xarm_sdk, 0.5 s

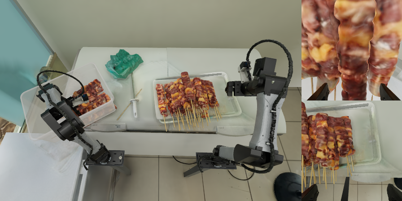R 272 -350 306, 47 -1 -88, 2 -100 2, 93. L 247 489 83, 10 -19 -98, -85 -52 2, 69. Camera -151 34 973, 47 3 -88, 3 -100 -2
right.set_servo_cartesian([272.1, -350.4, 305.7, 178.6, -27.9, 2.0])
right.set_gripper_position(850)
left.set_servo_cartesian([246.9, 488.8, 83.5, 179.0, -12.5, -58.2])
left.set_gripper_position(634)

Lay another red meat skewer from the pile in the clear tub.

right.set_servo_cartesian([272.1, -350.3, 305.7, 178.6, -27.9, 1.9])
left.set_servo_cartesian([265.2, 469.5, 224.3, 190.9, -13.3, -63.0])
left.set_gripper_position(641)
